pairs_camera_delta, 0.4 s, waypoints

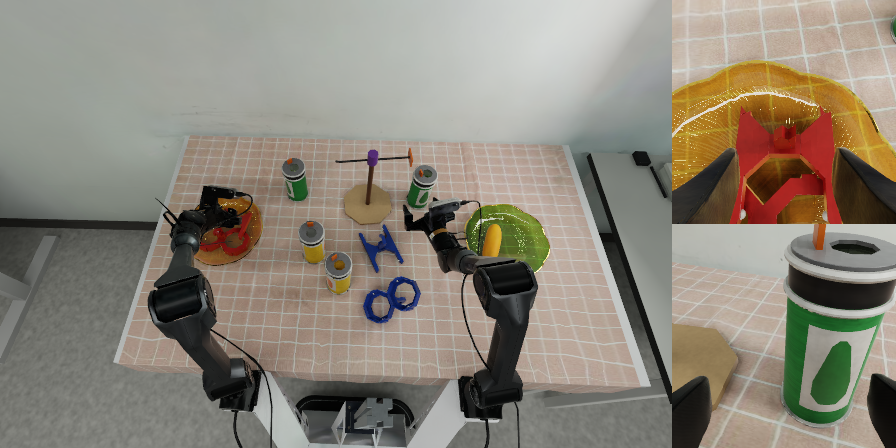R 253 -55 1113, -20 -65 74, 97 -23 6, 87. L -322 -31 1078, 10 -16 98, 99 15 -8, 50. Camera 1034, -1 -49 -87

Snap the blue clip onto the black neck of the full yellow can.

R: position x=-83 y=+78 z=-69 rotation rx=-27.4 ry=-0.9 rz=-7.3 grip=+1 | L: position x=+106 y=+77 z=-19 rotation rx=+6.8 ry=-6.5 rz=+10.3 grip=+1
